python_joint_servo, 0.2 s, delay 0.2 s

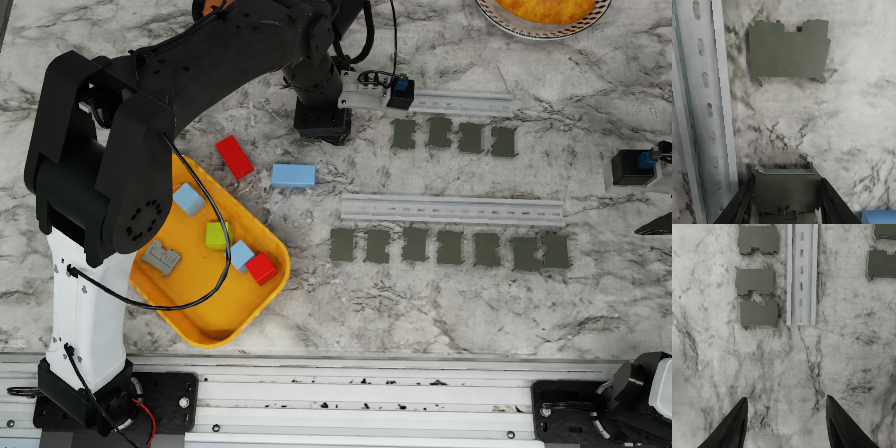R joints -22 87 60 -71 -23 -112, 228 -325 92, 2 39 -92, 100 -3 1, 53. L joints -32 130 102 -56 11 61, 373 32 21, -1 -22 -98, -100 7 -1, 46. Camera 7 -6 712, 30 6 -95, 2 -100 -5
right.servo_j([-0.384, 1.522, 1.047, -1.239, -0.395, -1.953])
right.gripper.move(0.053)
left.servo_j([-0.556, 2.261, 1.787, -0.982, 0.192, 1.073])
left.gripper.move(0.046)

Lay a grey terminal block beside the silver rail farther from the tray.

right.gripper.move(0.054)
left.servo_j([-0.556, 2.265, 1.779, -0.975, 0.188, 1.064])
left.gripper.move(0.036)
